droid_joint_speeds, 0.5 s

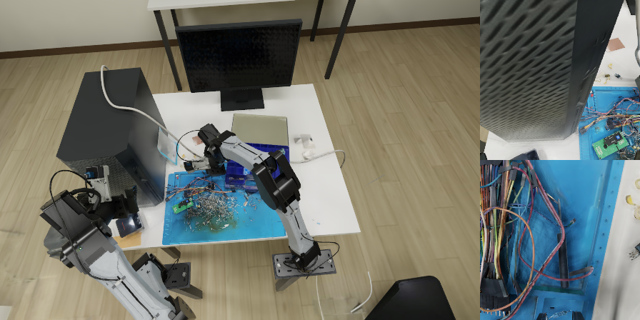R joints 36 123 98 -49 -14 -64, 365 62 56, 8 35 -93, 97 18 15, 18. L joints 41 39 65 -67 33 25, 189 292 299, 84 0 -55, 0 -100 0, 92. Camera -141 -42 931, 53 -2 -85, -8 -100 -3

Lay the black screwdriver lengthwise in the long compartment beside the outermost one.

[0.00, 0.03, 0.00, 0.02, 0.00, 0.03, 0.80, 0.00, 0.00, 0.00, 0.00, 0.00, 0.00, 0.00]
